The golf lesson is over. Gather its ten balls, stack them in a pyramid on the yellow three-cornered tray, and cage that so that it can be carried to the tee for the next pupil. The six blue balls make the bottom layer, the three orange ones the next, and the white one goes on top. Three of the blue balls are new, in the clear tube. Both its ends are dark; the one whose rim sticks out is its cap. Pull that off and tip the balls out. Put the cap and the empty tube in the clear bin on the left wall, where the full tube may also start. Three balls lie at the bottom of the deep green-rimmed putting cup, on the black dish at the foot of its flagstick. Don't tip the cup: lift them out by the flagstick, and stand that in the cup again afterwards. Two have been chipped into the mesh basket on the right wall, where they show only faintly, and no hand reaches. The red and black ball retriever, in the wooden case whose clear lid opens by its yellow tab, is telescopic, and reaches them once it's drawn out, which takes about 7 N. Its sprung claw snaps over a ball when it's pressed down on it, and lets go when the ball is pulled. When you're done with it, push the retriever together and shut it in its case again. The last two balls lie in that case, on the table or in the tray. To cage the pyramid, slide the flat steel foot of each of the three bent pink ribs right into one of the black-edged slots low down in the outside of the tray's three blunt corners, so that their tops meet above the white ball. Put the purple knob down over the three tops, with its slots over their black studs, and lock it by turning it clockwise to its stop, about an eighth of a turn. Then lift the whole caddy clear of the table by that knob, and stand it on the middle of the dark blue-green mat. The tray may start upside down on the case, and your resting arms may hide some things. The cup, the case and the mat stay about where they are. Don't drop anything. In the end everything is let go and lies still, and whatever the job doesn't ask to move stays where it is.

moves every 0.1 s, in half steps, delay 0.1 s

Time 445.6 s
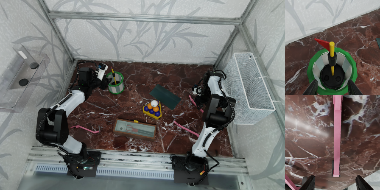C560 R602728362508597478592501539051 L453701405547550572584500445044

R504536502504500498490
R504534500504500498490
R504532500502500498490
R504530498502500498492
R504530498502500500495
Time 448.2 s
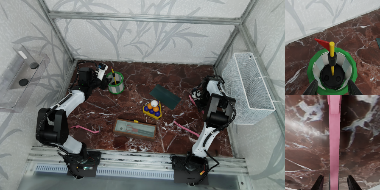C560 R603736362509598480592500539032 L453701405547550572584500445044

hold
hold
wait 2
R500498500500500500468
R500498500500500500468
R500500500500500500488
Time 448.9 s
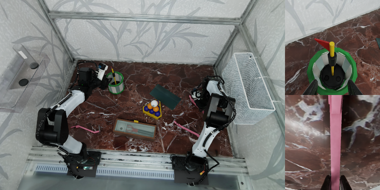C560 R603736362509598480592500539009 L453701405547550572584500445044

R500500500500500500491
R500500500500500500491
R500500500500500500491
R494466502502502498491
R488432503
R463424515512510497491
R440424528524516496491
R422432534528520496491
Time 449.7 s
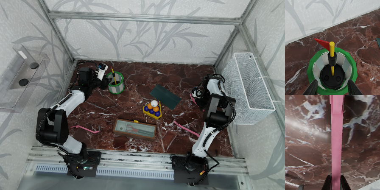C560 R599730364510598483593497537009 L453701405547550572584500445044

R412440536532524496491
R412450536534528498491
R417456538534530498491
R417454544538530497491
R417452550542532497491
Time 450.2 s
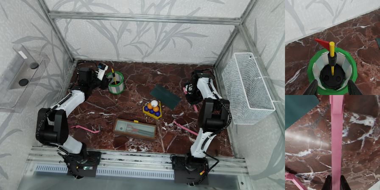C560 R584725369512599495596490527009 L453701405547550572584500445044

R421452550542532499491
R421450552544532499491
R424448554544532499491
R425448551544532497491
R423446552546532497491
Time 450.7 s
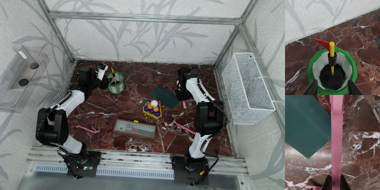C560 R567722375514599510598485512009 L453701405547550572584500445044

R424440556548534499491
R426436557550532498491
R424432560552534498491
R420430560554534500491
R422436558552532500491
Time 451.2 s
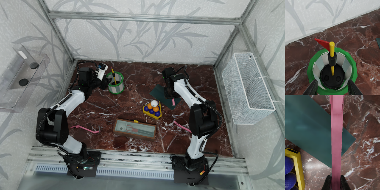C560 R549717381520594527598481495009 L453701405547550572584500445044

R419446552550532500491
R417454546548534501491
R419462542546534499491
R416466534548534501491
R416468530550534500491
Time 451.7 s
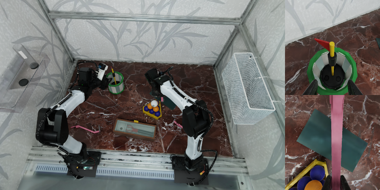C560 R534715384527588540596480481009 L453701405547550572584500445044

R420466526550532500491
R417474518550532502491
R410490500546530505491
R413494494546530505491
R442486502538524505491
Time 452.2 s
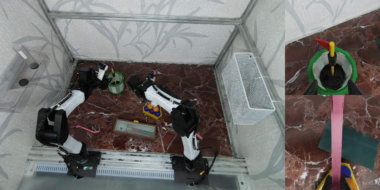C560 R517717382535577553592482465009 L453701405547550572584500445044

R448480500540524505491
R448480496544524503491
R433486489548524501491
R443488488538518501491
R443492484540516501491
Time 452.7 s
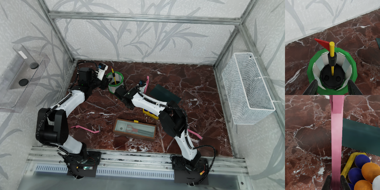C560 R504721378540568561588488455009 L453701405547550572584500445044

R449488486542518501491
R447486490544518501491
R451488487540514499491
R467494488534510500491
R486494497528508500491
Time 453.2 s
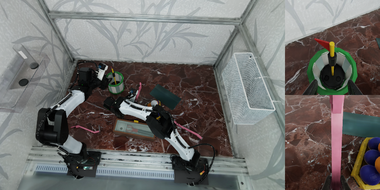C560 R494726374545558567585494448009 L453701405547550572584500445044

R492494505524506500491
R495494508520506501491
R492498507518504499491
R492494507518502501491
R491490509516502501491
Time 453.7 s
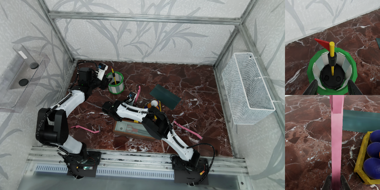C560 R494731373548555568583496445009 L453701405547550572584500445044

R491488509516500501491
R491494509516500501491
R491494509516500501491
R492490507516500501491
R492490507514500501491
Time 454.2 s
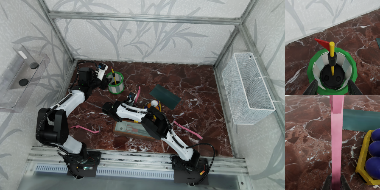C560 R494731374548555569583497445009 L453701405547550572584500445044

R492490505514500501491
R494490504512500499491
R494490504512500499491
R494490502510500499491
R494490502508500499491
